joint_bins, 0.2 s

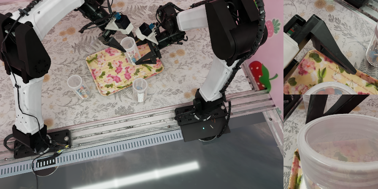R joints 12 99 50 -33 -73 -80, 249 -90 117, -15 95 -28, 99 15 -2, 79. L joints -39 129 121 -82 51 100, 259 -65 176, -48 -61 -63, -70 70 -14, 55. Camera -146 -33 710, 35 -8 -93, -20 -98 1

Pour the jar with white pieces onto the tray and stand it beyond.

131 134 134 124 128 124 211 128 128 128 128 128 128 108
